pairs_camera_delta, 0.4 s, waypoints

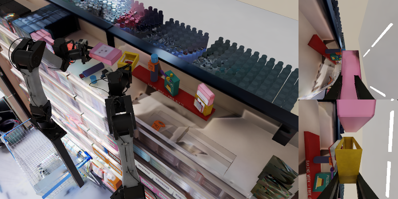R -100 -159 1199, 32 -72 62, 0 -65 -76, 36. L -285 -263 1283, 97 -20 16, -1 -64 -77, 21. Camera 1023, 0 -66 -75

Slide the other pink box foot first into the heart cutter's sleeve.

R: position x=+0 y=+2 z=+2 rotation rx=-0.3 ry=-0.1 rz=-0.1 grip=-36 | L: position x=+6 y=+11 z=+0 rotation rx=-0.9 ry=-1.1 rz=-0.6 grip=-21
